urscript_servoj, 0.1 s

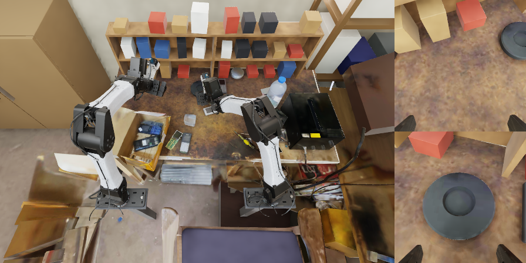R joints 29 128 83 4 10 7, 521 -51 55, 73 22 -64, 30 -96 1, 76. L joints -12 108 84 -26 7 7, 493 187 152, 61 -24 -76, -37 -93 0, 94. Camera -162 -2 918, 47 -1 -88, -1 -100 0
servoj([0.5101, 2.2348, 1.4570, 0.0621, 0.1658, 0.1259]) # right
rq_move(50) # right
servoj([-0.2065, 1.8917, 1.4693, -0.4453, 0.1207, 0.1257]) # left
rq_move(3) # left

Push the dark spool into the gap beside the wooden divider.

servoj([0.5176, 2.2667, 1.4491, 0.0866, 0.1717, 0.1402]) # right
rq_move(52) # right
rq_move(1) # left
